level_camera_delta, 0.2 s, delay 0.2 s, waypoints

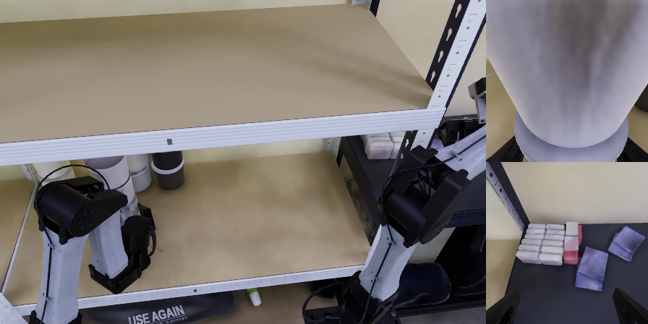R 489 581 691, -11 54 83, 99 1 13, 95. L -316 833 654, -41 17 89, 91 2 42, 87. Camera 880, 0 70 71, 100 0 0

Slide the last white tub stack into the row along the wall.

R500500500500500500500 L462496492498485505490
